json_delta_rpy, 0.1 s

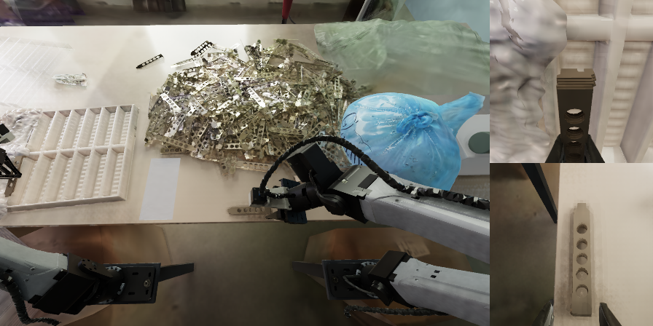R 166 -75 43, -4 58 -82, 100 2 -3, 39. L 267 626 57, -1 0 -100, 10 -99 0, 18. Camera 54 -7 568, 42 -1 -91, -2 -100 0

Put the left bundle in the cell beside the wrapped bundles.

{"right": {"position": {"x": 0.3, "y": 0.5, "z": -2.8}, "rotation": {"roll": 0.1, "pitch": -0.2, "yaw": 0.4}, "grip": 0.40}, "left": {"position": {"x": 0.2, "y": 0.1, "z": -4.0}, "grip": 0.03}}
